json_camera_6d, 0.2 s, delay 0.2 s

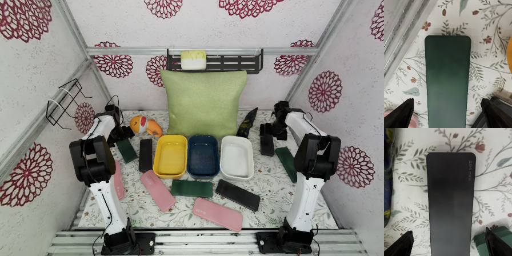R 438 46 911, 6 44 90, 97 17 -15, 86. L -387 73 891, -14 48 87, 82 -44 38, 86. Camera 793, 0 -64 -77
{"right": {"position": [0.438, 0.046, 0.911], "rotation": [0.222, -0.881, 0.418, 0.973, 0.174, -0.151], "gripper": 0.086}, "left": {"position": [-0.387, 0.073, 0.891], "rotation": [-0.559, -0.763, 0.325, 0.816, -0.438, 0.376], "gripper": 0.086}}

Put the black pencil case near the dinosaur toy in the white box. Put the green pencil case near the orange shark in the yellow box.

{"right": {"position": [0.439, 0.069, 0.942], "rotation": [0.223, -0.886, 0.407, 0.973, 0.177, -0.148], "gripper": 0.086}, "left": {"position": [-0.387, 0.097, 0.922], "rotation": [-0.558, -0.768, 0.314, 0.816, -0.442, 0.372], "gripper": 0.086}}
